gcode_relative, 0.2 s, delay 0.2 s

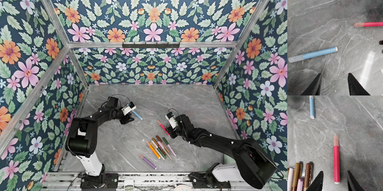R 290 -103 79, 54 42 -73, 56 -82 -5, 43. L 369 149 82, 28 -65 -71, -88 -46 8, 43. Camera -113 57 903, 64 1 -77, 0 -100 -1

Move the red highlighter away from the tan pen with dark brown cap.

T1 G91 G1 X-0.8 Y0.8 Z-4.3 A-0.1 B0.0 C0.2 S42.4
T2 G91 G1 X-0.1 Y-1.1 Z-5.6 A0.1 B0.0 C-0.1 S41.6
